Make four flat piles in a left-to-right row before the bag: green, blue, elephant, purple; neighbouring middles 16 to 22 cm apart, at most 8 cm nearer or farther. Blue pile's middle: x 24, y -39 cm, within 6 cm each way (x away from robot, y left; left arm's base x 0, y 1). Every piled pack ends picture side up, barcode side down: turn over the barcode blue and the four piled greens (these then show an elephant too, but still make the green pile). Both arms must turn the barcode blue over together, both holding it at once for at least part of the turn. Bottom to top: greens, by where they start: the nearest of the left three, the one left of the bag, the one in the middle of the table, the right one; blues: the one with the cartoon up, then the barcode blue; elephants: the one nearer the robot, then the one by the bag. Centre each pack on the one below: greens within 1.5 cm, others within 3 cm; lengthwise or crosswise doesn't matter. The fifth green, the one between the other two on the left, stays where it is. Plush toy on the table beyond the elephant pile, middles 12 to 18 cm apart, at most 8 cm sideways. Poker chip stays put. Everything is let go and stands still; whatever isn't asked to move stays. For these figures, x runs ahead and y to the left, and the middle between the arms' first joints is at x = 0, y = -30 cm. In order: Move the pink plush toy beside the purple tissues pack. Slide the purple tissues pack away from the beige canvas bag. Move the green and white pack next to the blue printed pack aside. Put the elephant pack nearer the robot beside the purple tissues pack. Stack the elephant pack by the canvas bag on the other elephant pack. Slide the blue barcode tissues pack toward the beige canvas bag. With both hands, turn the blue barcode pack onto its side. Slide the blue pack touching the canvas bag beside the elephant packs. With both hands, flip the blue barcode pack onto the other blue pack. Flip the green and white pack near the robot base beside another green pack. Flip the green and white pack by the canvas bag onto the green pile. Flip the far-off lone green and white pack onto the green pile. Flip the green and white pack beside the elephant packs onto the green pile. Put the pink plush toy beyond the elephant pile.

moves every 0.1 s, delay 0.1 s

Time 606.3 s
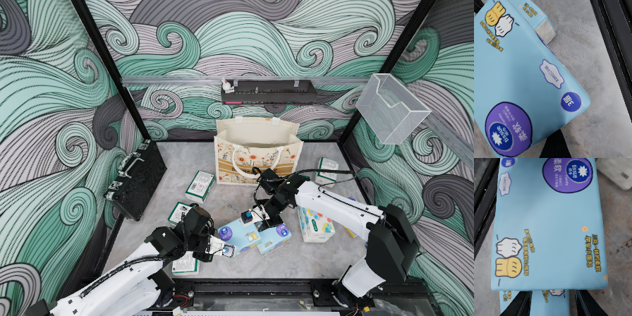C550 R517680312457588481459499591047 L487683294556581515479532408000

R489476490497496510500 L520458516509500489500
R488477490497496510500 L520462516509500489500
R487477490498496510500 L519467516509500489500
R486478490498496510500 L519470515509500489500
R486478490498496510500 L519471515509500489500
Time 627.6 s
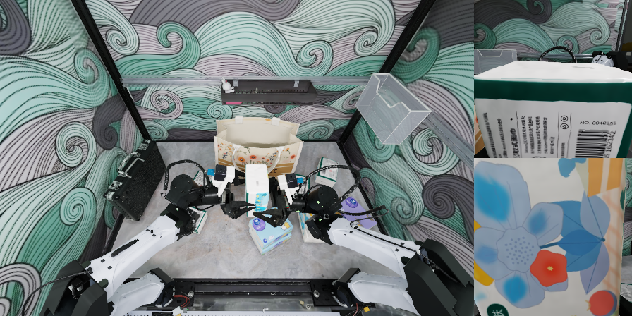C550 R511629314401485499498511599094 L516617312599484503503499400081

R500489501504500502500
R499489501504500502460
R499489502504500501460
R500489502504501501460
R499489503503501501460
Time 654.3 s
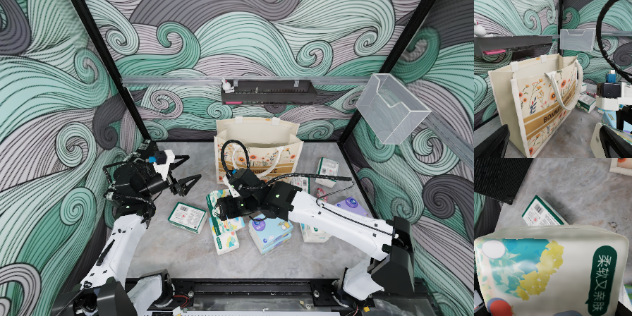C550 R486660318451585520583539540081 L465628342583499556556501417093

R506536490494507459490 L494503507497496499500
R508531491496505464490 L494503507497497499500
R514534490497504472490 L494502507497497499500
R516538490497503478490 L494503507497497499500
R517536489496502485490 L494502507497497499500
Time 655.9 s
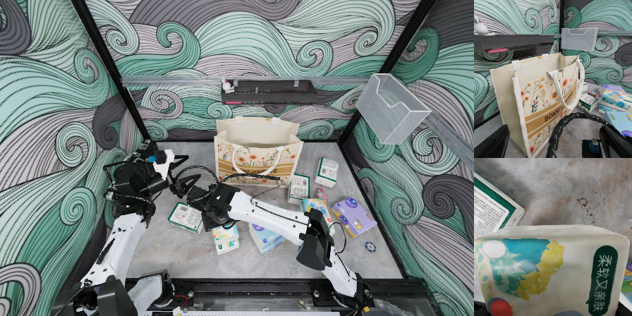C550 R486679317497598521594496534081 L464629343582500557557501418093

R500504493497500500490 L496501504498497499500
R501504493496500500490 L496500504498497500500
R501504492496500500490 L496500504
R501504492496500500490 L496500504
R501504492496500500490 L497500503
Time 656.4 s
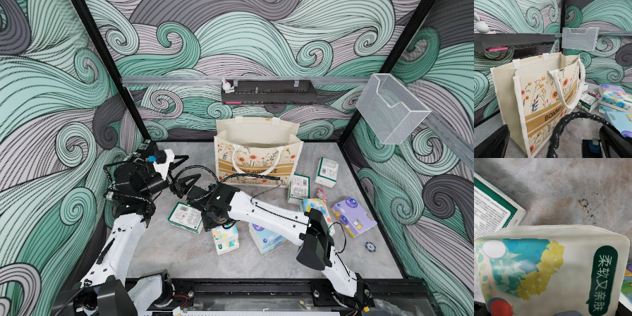C550 R486679317496598522594496534081 L464629343582500557557499418093

R501504492496500500490 L497500503
R501504492496500500490 L497500503
R501504492496500500490 L497500503
R500503493497500500490 L497500503
R500502495 L497500503
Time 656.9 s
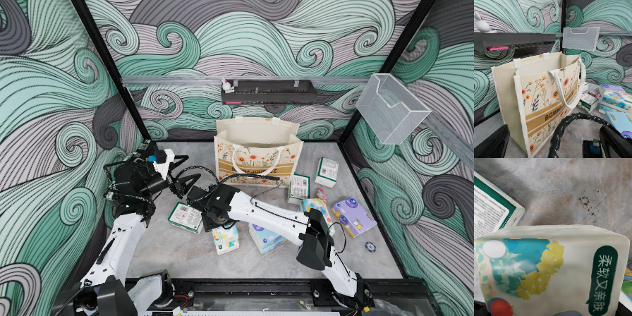C550 R486680316497598520594496534081 L464629343582501558558499418093

R499500497 L497499502
R500500498 L498500501
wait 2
R500499499
R500498499
R499498499
R499498499
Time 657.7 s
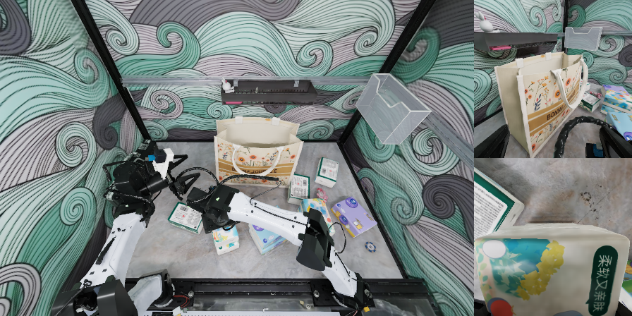C550 R486680315497598519594496534081 L463629344581501559559499419093

R499498499
R499501499
R500504499
R500510498
R500512498
R498508498501499503490
R497503499501499504490
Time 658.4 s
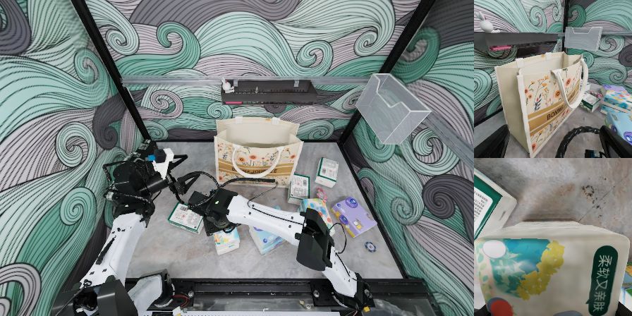C550 R488686315498598518594495534081 L463629344581501559559499419093

R497501499
R497501499
R498500499500499501515
R498500499500499501515
R498499499500499501513
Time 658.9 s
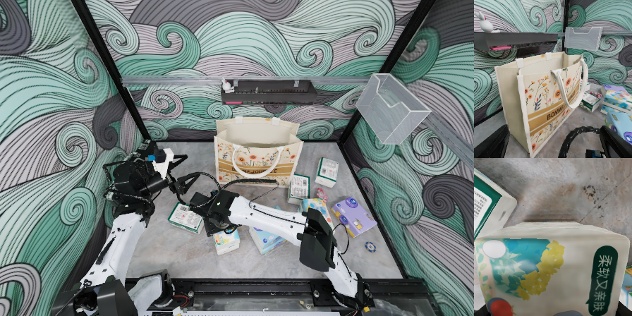C550 R487687315497598519594496534093 L463629344581501559559499419093

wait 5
R500497498
R500494498
R501476495
R502459492
R501446490
R503443490
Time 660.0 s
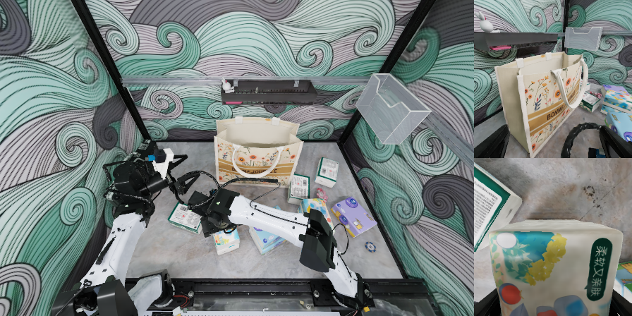C550 R486678313495598519594498535094 L463629344581501559559499419093

R512461491
R520481494498503496500
R533496496497505494500
R539495498498506496500
R548489501499508499500
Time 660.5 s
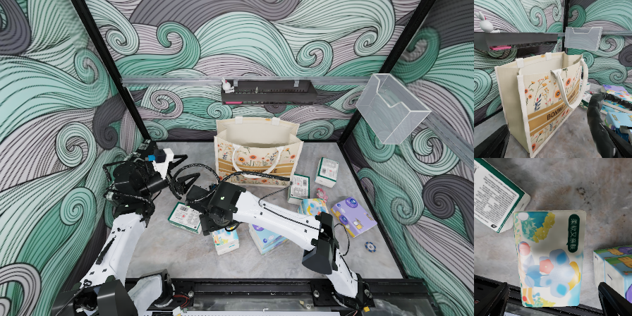C550 R492671309499598517594495535094 L463629344581501559559499419093

R551483505501509502500
R558484512501511503500
R562488515501512503500
R568492519501513502500
R571494521501513502500
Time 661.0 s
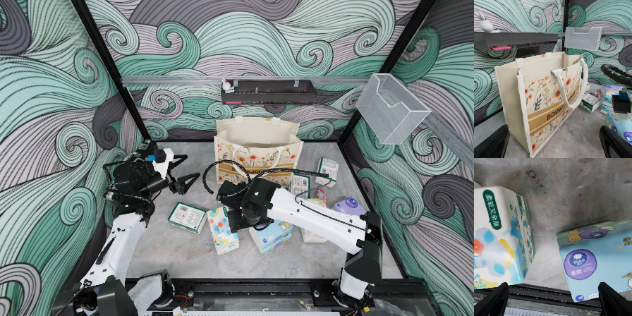C550 R518666312501599517598496521094 L463629344581501559559499419093

R575495526500513501500
R577496529500512501500
R578500534500511500500
R579503536499510500500
R577505541499509500500
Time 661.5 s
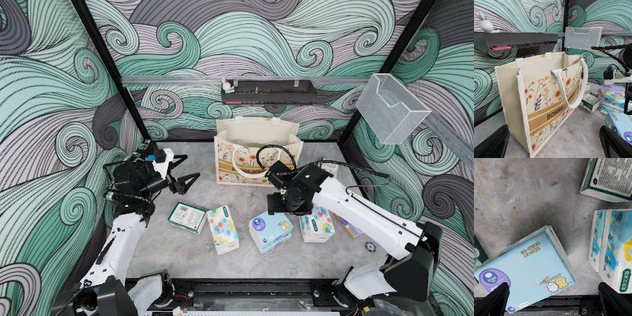C550 R551665324504599515600496497094 L463629344581501559559499419093

R576506546499508500500
R571509552499507500500
R567512556499506500500
R561514563499506500500
R558513567500506501500
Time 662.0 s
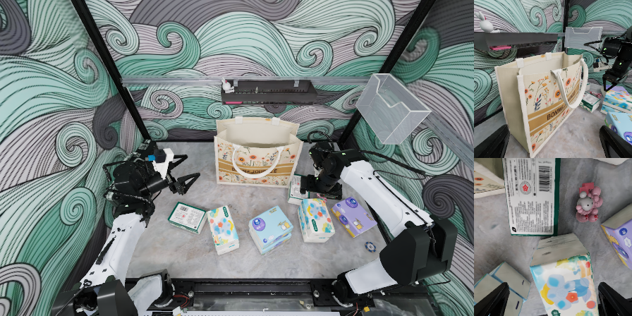C550 R582670343507599510597496477094 L463629344581501559559499419093

R553511568501506501500
R550512566501506501500
R544513560501505501500
R540514555500505501500
R532514547498505501500
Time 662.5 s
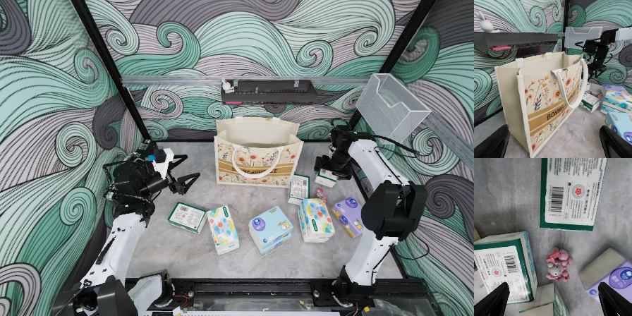C550 R603674370508599513594497465094 L463629344581501559559499419093

R527514542497505501500
R521520528496504501500
R518526517495503501500
R512531506495502502500
R509532505496502501500
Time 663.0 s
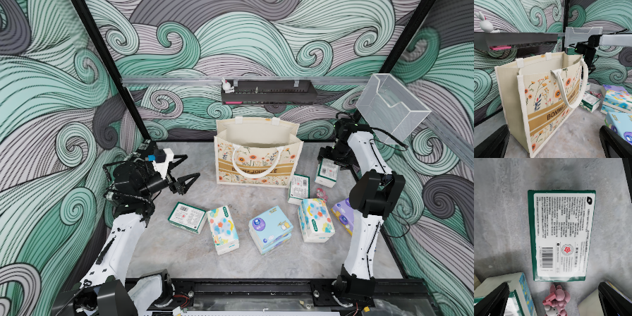C550 R610680384508599512592497460094 L463629344581501559559499419093

R506525504
R505521503
R505518502
R505516501
R505515500
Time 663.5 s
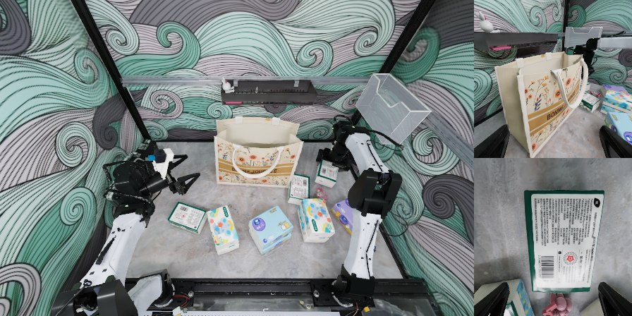C550 R610683385508599512592498460094 L463629344581501559559499419093

R505515499497501501500
R505515499497501501500
R504515499497501501500
R504515499497501501500
R504514499497501501500
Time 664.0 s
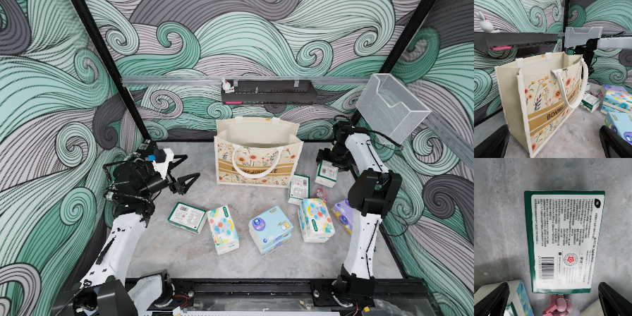C550 R610683385508599512592498460094 L463629344581501559559499419093

R505514499497501501500
R505514499497501501500
R505513499497501501500
R505513499497501501500
R505513499497501501500
R505514499497501501500
R505513499497501501500
R504512499
R503509499
R503508500
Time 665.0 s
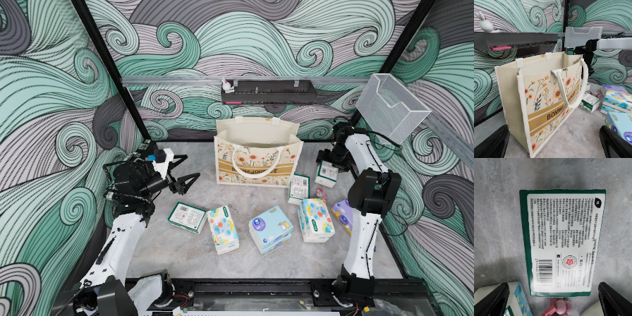C550 R611685384507599511592498460094 L463629344581501559559499419093

R503508500
R503508500
R503508500
R503508500
R503508500
R503507500
R502503500
hold
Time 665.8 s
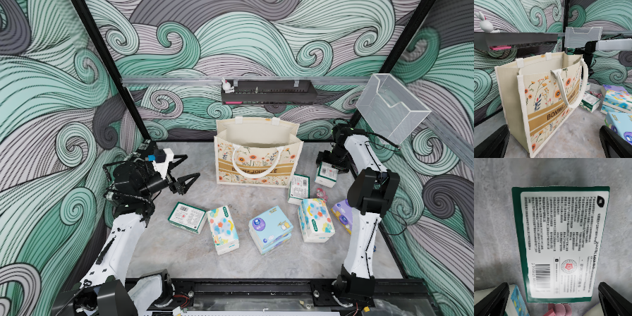C550 R611688384507599509591497459094 L463629344581501559559499419093

R500497501
R500497501
R500499499 L509498493501504498500
R500500497 L517495485502508497500
R500503493501499500500 L536490467504517493500
R501503490 L553483450505525490500
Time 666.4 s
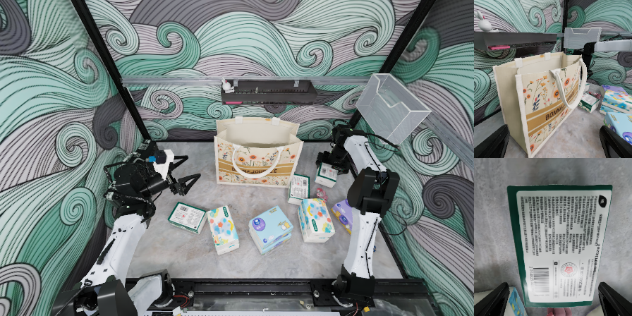C550 R611691383507600507591497459094 L466629342583499556556498417093

R501496492503498500500 L567477435507533487500
R500491493504498500500 L570471429507537486500
R500494499505498500500 L565471434506535487500
R501495503506498499500 L559472442505531488500
R502499507506499499500 L543479462503520491500
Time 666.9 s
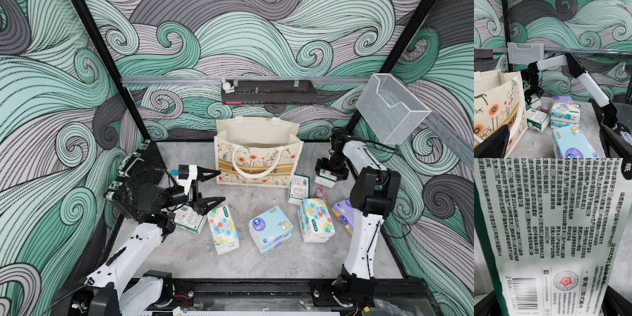C550 R612697380506600505592496460094 L495623317598483511511499401093

R502504508506499499500 L531484479501511494500
R502505507505499499500 L516486494500502496500
R502507506504499499500 L509488502500499497500
R502502505504499499460 L505491504
R502500504503499499460 L503493503
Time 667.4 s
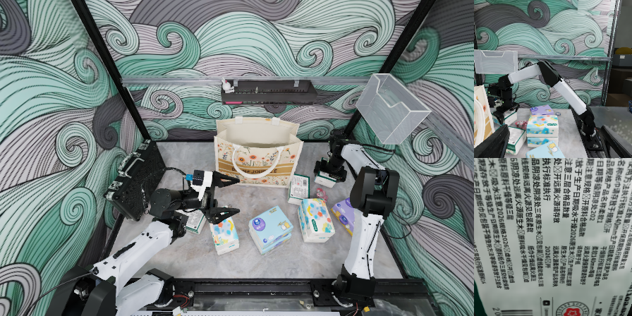C550 R612701381506600508592497460084 L503620311598479501501499400093

R501499502502499499460 L503493503
R501498502502499500460 L503494502
R501498501502499500460 L503494502
R500497501502499500460 L503494501
R501496501 L503494501
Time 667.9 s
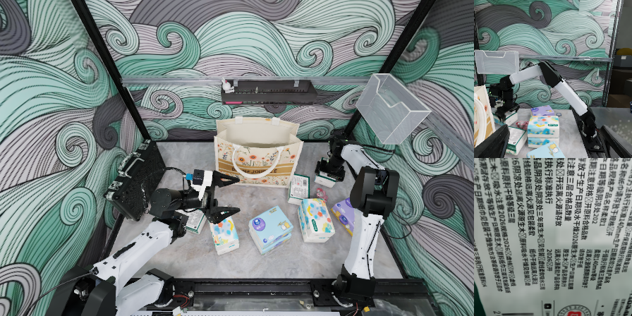C550 R612701381506599508592497460081 L503620311598479502502498400093

R501495501 L503494501
R501477501 L502494501
R501460501 L503494501
R501442502 L502494501
R501431502 L502495501
R499442495502499500490 L501495501
R497458486501498501490 L501495501
